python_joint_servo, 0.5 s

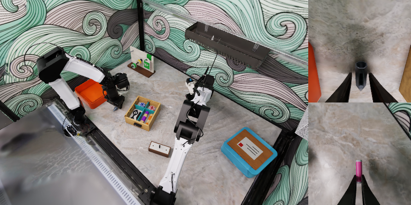R joints 19 142 119 -41 -25 -40, 524 -57 55, 25 52 -82, 90 -44 0, 13. L joints -16 85 37 -39 -2 -29, 215 245 16, 9 1 -100, 20 -98 0, 41. Camera -96 -360 821, 46 44 -77, 69 -72 0
right.servo_j([0.328, 2.476, 2.068, -0.713, -0.434, -0.693])
right.gripper.move(0.013)
left.servo_j([-0.278, 1.477, 0.649, -0.674, -0.035, -0.501])
left.gripper.move(0.041)

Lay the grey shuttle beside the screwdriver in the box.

right.servo_j([0.329, 2.488, 2.074, -0.726, -0.432, -0.691])
right.gripper.move(0.000)
left.servo_j([-0.278, 1.481, 0.650, -0.674, -0.034, -0.499])
left.gripper.move(0.012)
